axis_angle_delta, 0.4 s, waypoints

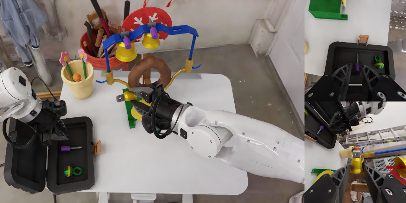R 463 21 217, 59 75 -29, 37 7 92, 29. L 403 226 82, -2 -37 -93, -97 -21 10, 20. Camera 7 -15 868, 56 -3 -83, -1 -100 3

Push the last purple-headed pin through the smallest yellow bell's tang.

right position: 0.7 -3.9 3.4; rotation: 0.93 0.16 -0.32 28.1; gripper: 0.0
left position: -0.9 1.5 -1.2; rotation: 0.72 -0.56 -0.42 7.0; gripper: 2.2
